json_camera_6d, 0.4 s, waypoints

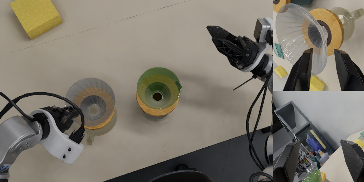R 162 -116 759, -84 -44 -32, -3 -55 83, 55. L -134 58 788, 45 -13 88, -58 71 40, 29. Camera 925, 0 -27 -96
{"right": {"position": [0.162, -0.116, 0.759], "rotation": [0.539, -0.710, -0.453, -0.028, -0.553, 0.833], "gripper": 0.055}, "left": {"position": [-0.134, 0.058, 0.788], "rotation": [0.681, 0.690, -0.245, -0.577, 0.712, 0.400], "gripper": 0.029}}

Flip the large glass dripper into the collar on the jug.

{"right": {"position": [0.162, -0.116, 0.759], "rotation": [0.539, -0.710, -0.453, -0.028, -0.553, 0.833], "gripper": 0.056}, "left": {"position": [-0.161, 0.066, 0.759], "rotation": [0.681, 0.690, -0.248, -0.576, 0.712, 0.401], "gripper": 0.030}}
